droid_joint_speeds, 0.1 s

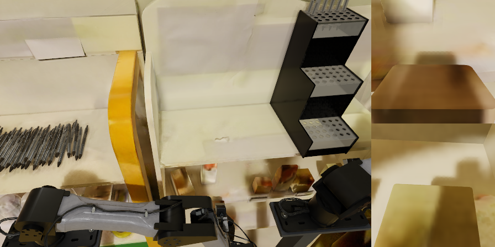R joints -75 166 62 34 -56 -69, 227 -592 -231, 85 3 -52, 5 -100 3, 59. L joints -91 198 127 -9 -70 -81, 156 -118 -314, 94 -8 -33, -8 -100 1, 52. Camera -218 19 540, 72 -4 -69, -7 -100 -1

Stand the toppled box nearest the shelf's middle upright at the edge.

[0.01, 0.00, -0.05, 0.16, 0.04, 0.09, 0.40, -0.02, -0.49, -0.51, 0.02, 0.01, 0.04, 0.46]
